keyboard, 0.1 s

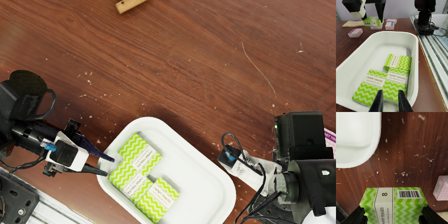R 184 678 -1, 7 100 -5, 54 1 84, 63. L -116 695 48, 87 31 -39, -43 6 -90, 20. Camera 774, 0 98 21, 100 0 0

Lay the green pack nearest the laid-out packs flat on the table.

R> d12 f7 w2 x7 L> a1
